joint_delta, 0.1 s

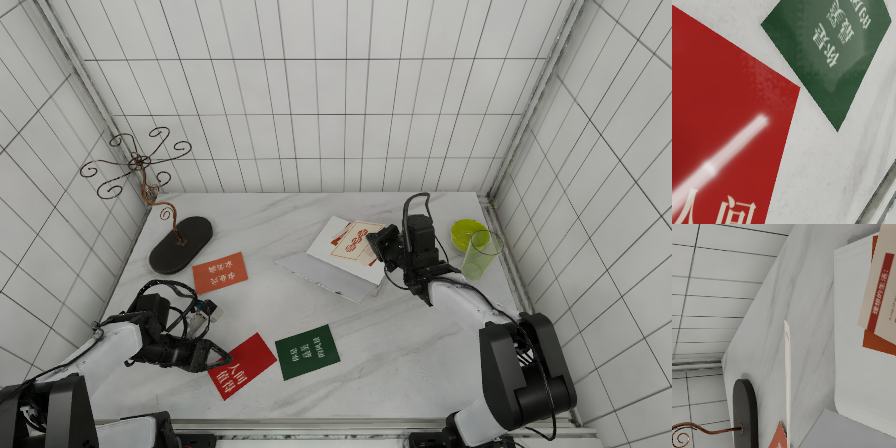R joints 15 88 53 9 -17 70, 431 -137 177, 75 51 -43, -23 -40 -89, 1. L joints 8 72 31 -52 51 29, 171 196 70, 7 -77 -63, -36 -61 71, 8. Camera -116 -53 876, 65 0 -76, 0 -100 0

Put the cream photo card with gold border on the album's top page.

R467573487594481506499 L500500500500500500501
